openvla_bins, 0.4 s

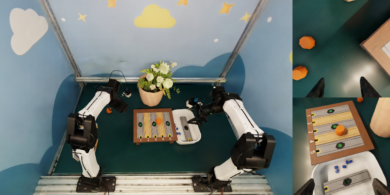R 250 102 809, -70 34 63, 20 -75 63, 91. L -157 69 931, 24 39 89, 77 48 -42, 53. Camera 890, 2 -64 -77

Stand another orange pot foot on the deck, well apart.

128 128 128 128 128 128 255 95 124 140 129 114 111 162
